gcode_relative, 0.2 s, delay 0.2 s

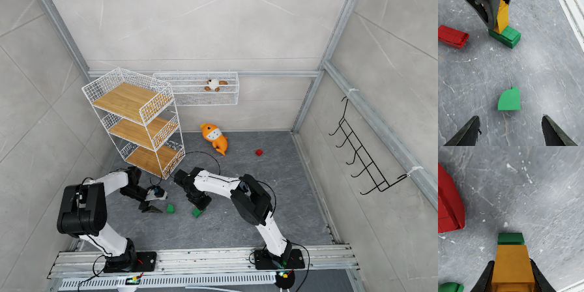R 224 27 46, -1 -3 -100, -67 -74 3, 32. L 224 203 65, -11 -69 -71, -99 15 0, 67. Camera -135 -50 904, 65 -1 -76, -2 -100 0

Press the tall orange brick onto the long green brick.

T1 G91 G1 X1.3 Y-0.5 Z-3.5 A1.1 B3.0 C-2.1 S0.0
T2 G91 G1 X0.0 Y0.0 Z0.0 A0.0 B0.0 C0.0 S67.6
